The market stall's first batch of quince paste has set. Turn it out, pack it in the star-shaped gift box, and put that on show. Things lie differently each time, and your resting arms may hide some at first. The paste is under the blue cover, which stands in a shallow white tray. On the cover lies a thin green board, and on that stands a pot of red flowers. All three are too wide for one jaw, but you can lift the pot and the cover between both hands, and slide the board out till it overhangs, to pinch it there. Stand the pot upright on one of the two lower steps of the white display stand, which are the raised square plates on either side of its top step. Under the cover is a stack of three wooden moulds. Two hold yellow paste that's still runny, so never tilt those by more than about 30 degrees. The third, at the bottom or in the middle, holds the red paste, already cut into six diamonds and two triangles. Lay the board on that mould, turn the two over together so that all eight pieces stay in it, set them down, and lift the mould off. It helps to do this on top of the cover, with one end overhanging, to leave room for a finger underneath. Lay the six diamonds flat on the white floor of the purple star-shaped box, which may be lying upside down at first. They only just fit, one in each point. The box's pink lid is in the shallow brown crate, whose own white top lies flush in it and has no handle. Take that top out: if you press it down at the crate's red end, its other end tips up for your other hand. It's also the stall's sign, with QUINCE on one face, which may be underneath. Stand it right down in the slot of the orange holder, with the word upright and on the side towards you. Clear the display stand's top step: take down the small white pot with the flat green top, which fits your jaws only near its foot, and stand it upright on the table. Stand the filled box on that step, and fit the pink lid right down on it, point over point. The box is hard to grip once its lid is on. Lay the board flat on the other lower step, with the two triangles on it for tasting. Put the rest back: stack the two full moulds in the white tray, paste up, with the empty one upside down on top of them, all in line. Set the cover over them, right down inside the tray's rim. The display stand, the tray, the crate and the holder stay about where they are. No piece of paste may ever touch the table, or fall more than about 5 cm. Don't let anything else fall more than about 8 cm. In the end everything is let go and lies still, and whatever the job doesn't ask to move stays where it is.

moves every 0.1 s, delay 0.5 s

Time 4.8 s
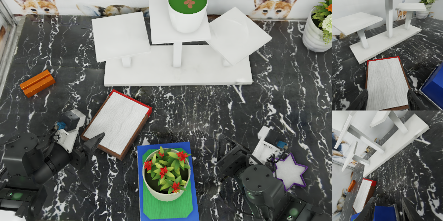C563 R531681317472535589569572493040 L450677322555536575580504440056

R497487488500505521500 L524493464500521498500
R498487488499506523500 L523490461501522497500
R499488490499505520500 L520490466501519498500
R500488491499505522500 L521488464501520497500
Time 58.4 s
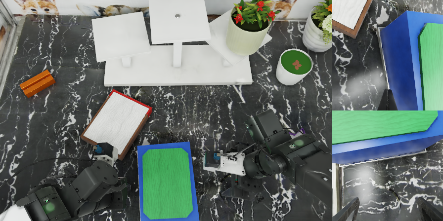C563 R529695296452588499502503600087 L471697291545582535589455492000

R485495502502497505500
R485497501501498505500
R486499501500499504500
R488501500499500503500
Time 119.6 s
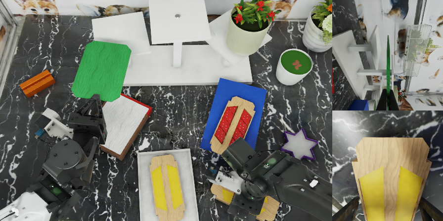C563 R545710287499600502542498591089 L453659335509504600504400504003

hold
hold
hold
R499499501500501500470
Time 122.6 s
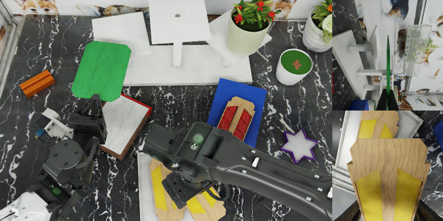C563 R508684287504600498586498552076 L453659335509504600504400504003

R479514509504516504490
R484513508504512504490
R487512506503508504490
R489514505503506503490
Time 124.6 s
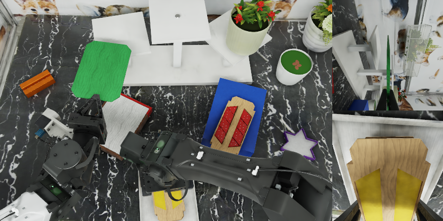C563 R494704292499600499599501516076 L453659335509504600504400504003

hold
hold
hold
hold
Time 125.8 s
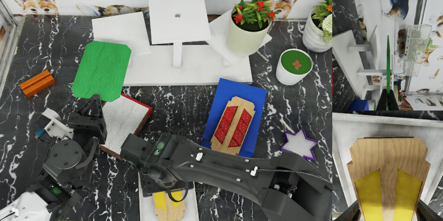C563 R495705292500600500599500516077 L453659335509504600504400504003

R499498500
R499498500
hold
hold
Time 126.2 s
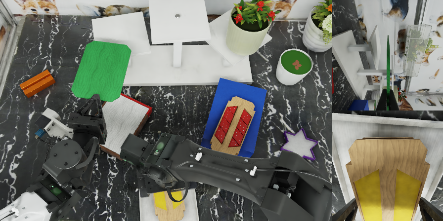C563 R495706293501600501599499516090 L453659335509504600504400504003

hold
hold
R502488501 L510503497500502500498
R503476502500502501500 L520506493500504500498
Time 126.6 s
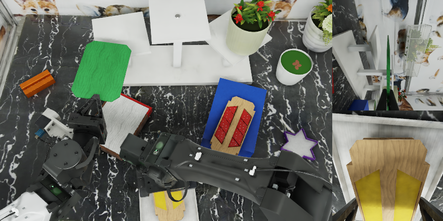C563 R495705293501600500599499516090 L453659335509504600504400504003

R514469503498504502500 L532509489500506500498
R525467503496506502500 L538510486500506500498
R532466502495508502500 L535509486500505499498
R538468500495509502500 L532507487501503499498
R543473495496509501500 L530503488502502497498
R547476493496509500500 L533502489502502497498
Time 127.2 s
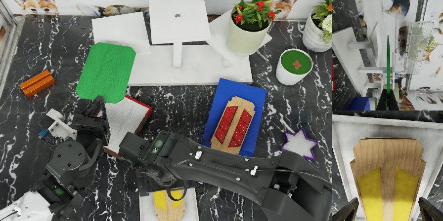C563 R495703293502600500599498516090 L457660334513505599505400504003

R534482493496507500500 L522496493502500496498
R534483495498507499500 L523492494503500495498
R537485495499508498500 L526493493503500494498
R545483495501510497500 L535498490502502495498
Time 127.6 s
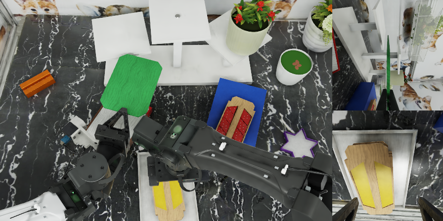C563 R503694295500600498600500508090 L470666328522507597508400506003

R537484496502508498500 L526498492501501496498
R538485497503508497500 L525496492502500495498
R541488498504509496500 L527497491502500495498
R550489500504512494500 L536501488501501495498
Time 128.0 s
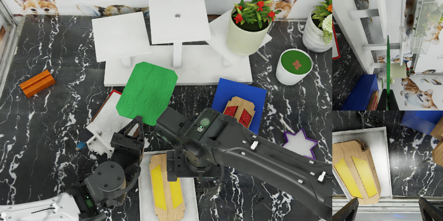C563 R513688295501600497600499500090 L479668325526507596509401505003

R539490499504509495500 L526500492501500496498
R540492500504510495500 L525499492501500495498
R543495500504510494500 L526501491501500495498
R551496501505512492500 L535504487501501496498
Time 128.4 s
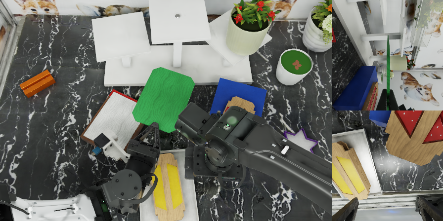C563 R525683295503600499600497492090 L490669321530506595508400504003

R540496500505509494500 L527503489501501496498
R539499500504509494500 L525502490501501496498
R541503502503510494500 L526503489501501496498
R549506504503512493500 L535506486501502496498
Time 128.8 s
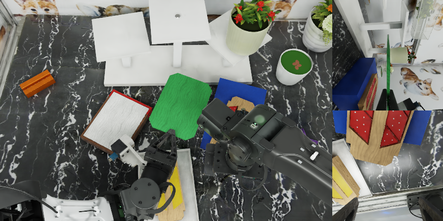C563 R535680296507600502598494483090 L498671318532505594507400503003

R538504502502508494500 L527505488501502497498
R535508502501508496500 L524505490501502497498
R536513505500509497500 L523505491501502496498
R542519506499511498500 L529507489501503496498
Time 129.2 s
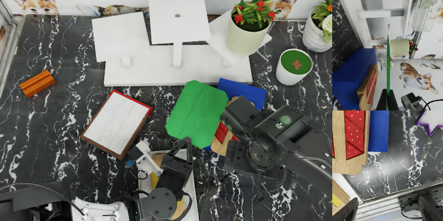C563 R547679297513599505595489472090 L507673314536504593505400502003

R530513506500507499500 L523507489501503498498
R523515507500505501500 L516506493
R519517507500504503500 L510506496501501499498
R521521505499505503500 L510507497
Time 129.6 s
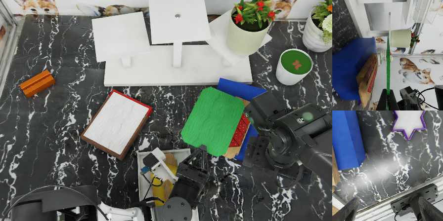C563 R559681298519598503590484460090 L517675310539502592503400501003

R517520504498505504500 L509508496
R511517505499503505500 L509506496
R507514505500502505500 L508505496
R504512502500501504500 L506504497
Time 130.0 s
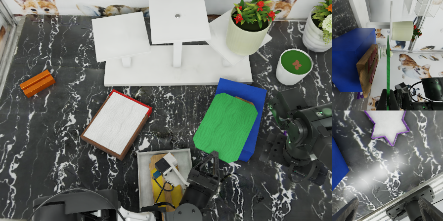C563 R571685300520598498584482450090 L523677308542501591499400501003

R500509501500500503500 L504507499
R499507499 L503509500
R498506499 L503511501
R498505498 L503511502
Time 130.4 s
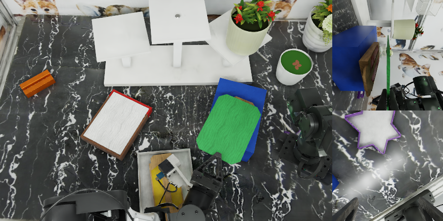C563 R577690301518598494581482445090 L525679307543500590499400501003

R498505498 L504510502
R499505497 L504506501
R499504498 L503504501
R499502499 L502503501
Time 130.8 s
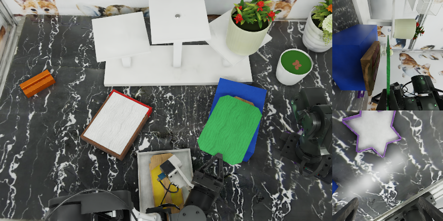C563 R577691301517598494582483445090 L526681307543500590499400501003

L502503501
L502503501
L502504501
L502503501
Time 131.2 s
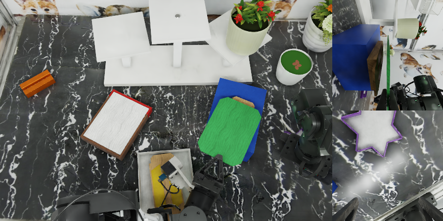C563 R577692301516599493582483445090 L526683307543500590499400501003

L501503500
hold
hold
hold
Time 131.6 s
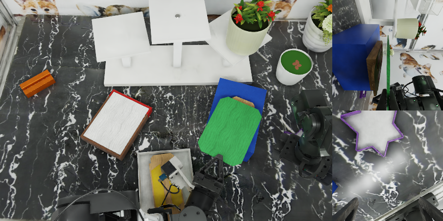C563 R577692301515599494582484445090 L526683307543500590499400500003

hold
hold
hold
L501503501
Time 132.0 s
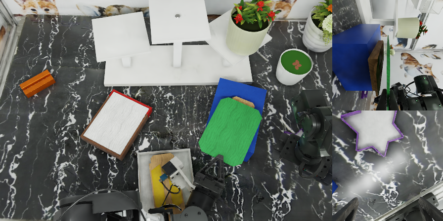C563 R577692301515599494582484445090 L527684307543500590500400500003

L501505501
L501506502
L501507502
L502506503
L502505502
L501502502
hold
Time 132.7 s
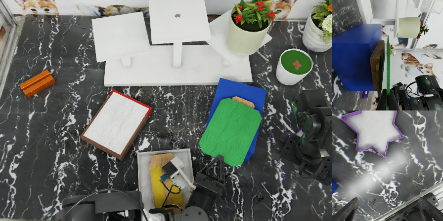C563 R577692301515599494582484445090 L527685307543500590500400500003

hold
hold
hold
L500500500500500499540
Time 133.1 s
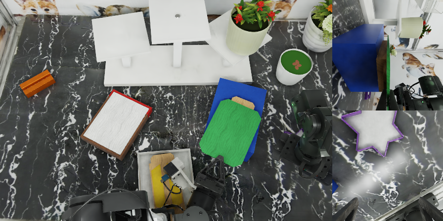C563 R577692301515599494582484445090 L527687308542500591500400500003

L500500500500500499540
L501500499500500499534
L500501499500500500509
L500502500500500501505
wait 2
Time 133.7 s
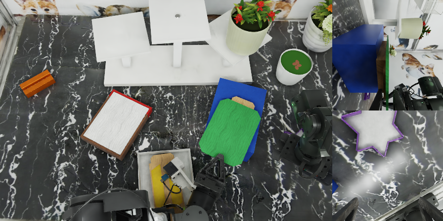C563 R577692301515599494582484445090 L527687308542500591499400500028

hold
L501502503
L503502506
L503501506
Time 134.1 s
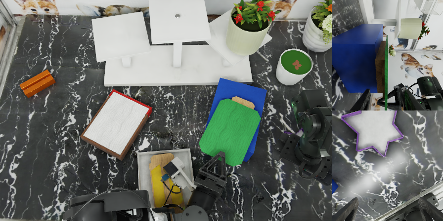C563 R577692301515599494582484445090 L527687308542499591499400500050

L504501507
L504502506
L504503506
L504503507
L505503507
L505503507
L503503504
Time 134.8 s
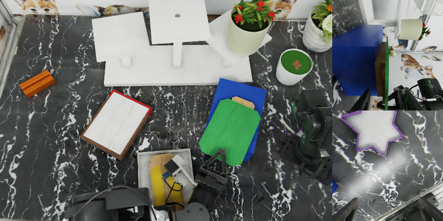C563 R577692301515599494582484445090 L528687310541499591498400500050

L502503501
L502503500
L502502500
L501502500
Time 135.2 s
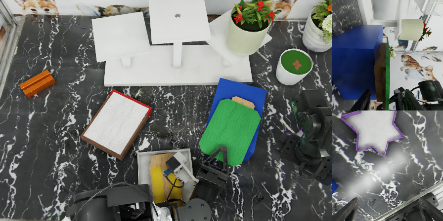C563 R577692301515599494582484445090 L529687313541499591498400500050

L501502500
hold
hold
hold
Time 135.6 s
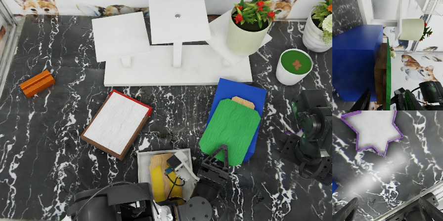C563 R577692301515599494582484445090 L529687313541499591498400500050

hold
hold
L500499501500500499460
L500499500500500500460
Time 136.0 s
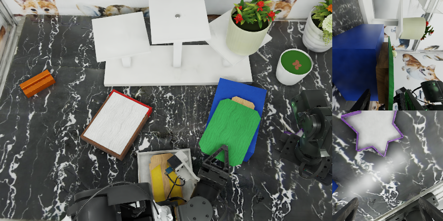C563 R577692301515599494582484445090 L530688313542500591500400500050

L500499500500500500468
L500499500500500500489
L500499500500500500493
L500499500500500499493
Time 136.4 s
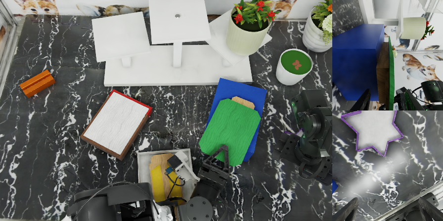C563 R577692301515599494582484445090 L530688313542500591500400500032

L500499500500500499493
hold
hold
hold
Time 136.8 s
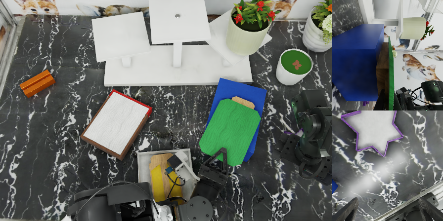C563 R577692301515599494582484445090 L530688313542500591500400500008

hold
L500494500
L500488500
L500478500
L499468500
L499457500
L499448499501500497493
L498444500501500496493
L498445500501500496493
L500458500509500517493
L500470500518500537493
L500481500526499555493
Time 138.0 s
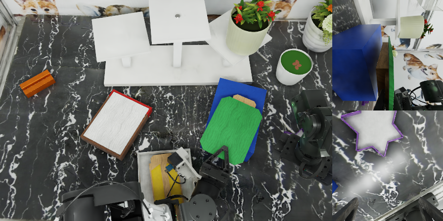C563 R577692301515599494582484445090 L530681313542502591503400501008

L499484500530499563493
L499481500532500567493
L499481500533500569493
L499481500534500570493
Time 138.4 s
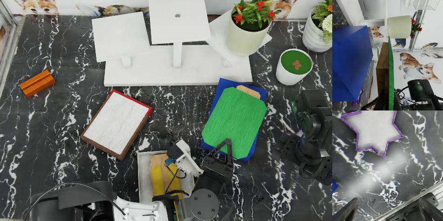C563 R577692301515599494582484445090 L530672313542502591511401497008

L499480500534500569493
L499479500534500569493
L499479500534500569493
L499479500534500569493
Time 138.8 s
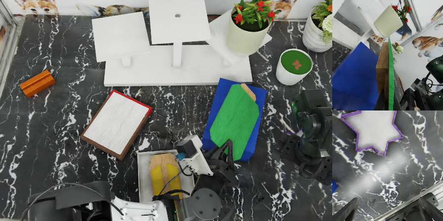C563 R577692301515599494582484445090 L530672313542504590566430472008

L499479500534500569493
L499478500535500569493
L499478501535500569493
L499478501534500568493
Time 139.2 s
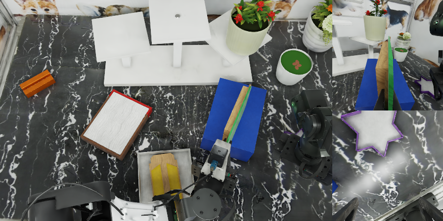C563 R577692301515599494582484445090 L530672313542504590591501458008

L499477500534500568493
L499488500525500546493
L499499498517500525493
L499510498509500508493
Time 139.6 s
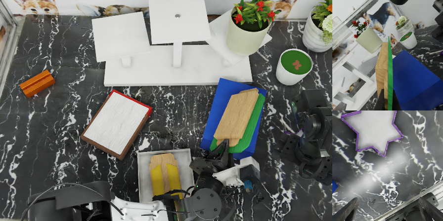C563 R577692301515599494582484445090 L531672312542505590561572468008

L499519497505500500493
L498520496503500496493
L498513496503500492493
L498505497503500490493
